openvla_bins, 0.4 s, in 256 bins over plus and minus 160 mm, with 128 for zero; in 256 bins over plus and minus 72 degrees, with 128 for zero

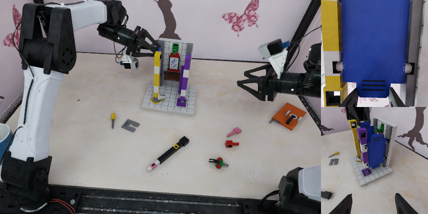R 251 -83 607, -78 -18 60, 59 -54 60, 60. L -16 -196 702, 92 35 15, 14 -66 73, 43. Camera 543, 3 -72 -69

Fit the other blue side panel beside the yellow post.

128 128 128 128 128 128 163 127 131 135 129 124 129 114
